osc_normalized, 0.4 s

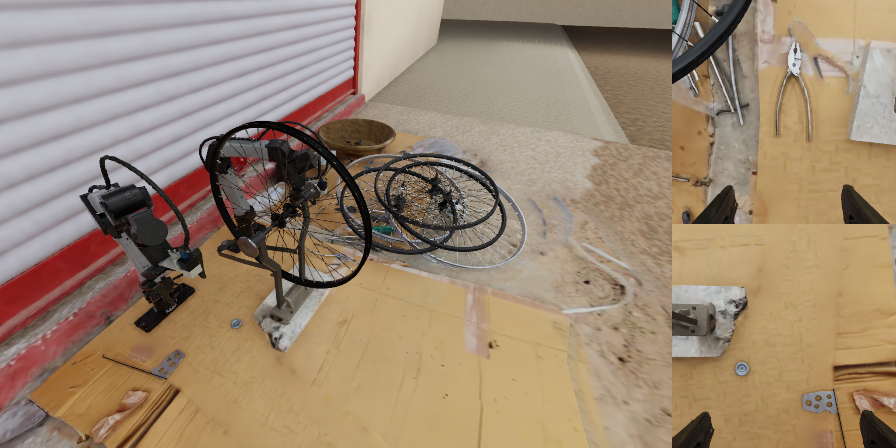R 282 -254 306, 47 0 -88, 1 -100 1, 93. L 287 298 209, 41 4 -91, 11 -99 1, 66. Camera 837 -520 887, -37 70 -61, 88 47 0

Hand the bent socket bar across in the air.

[0.000, 0.000, 0.000, 0.000, 0.000, 0.000, -1.00, 0.011, 0.281, -0.569, 0.011, -0.094, 0.163, 0.25]
